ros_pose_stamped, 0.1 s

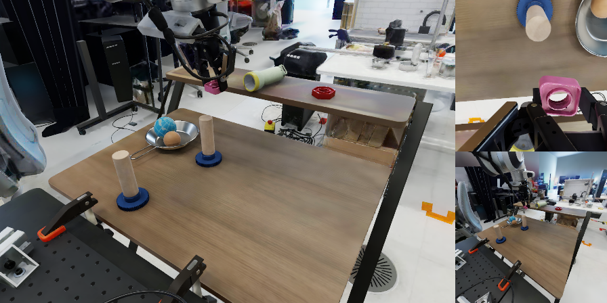R 671 98 164, 22 -1 -98, 4 100 0, 42. Camera 185 -321 401, 65 53 -55, 61 -79 -4
pose: {position: {x: 0.6707, y: 0.0979, z: 0.1641}, orientation: {x: 0.019, y: 0.994, z: -0.002, w: 0.110}}
gripper: {position: 0.0424}

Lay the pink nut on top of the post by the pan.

pose: {position: {x: 0.6211, y: 0.0837, z: 0.1584}, orientation: {x: 0.001, y: 0.995, z: 0.000, w: 0.105}}
gripper: {position: 0.0029}
